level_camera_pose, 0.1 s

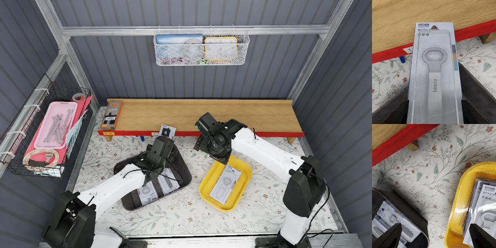R 92 744 436, -11 95 28, 89 22 -41, 87. L -109 760 454, -1 69 73, 96 20 -18, 67. Camera 902, -1 78 62, 100 1 0
R523686359489595528589522459087 L473690364499569573596520482067

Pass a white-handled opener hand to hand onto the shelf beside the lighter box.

R532688354499597525587513452087 L468684372502567574598513486054
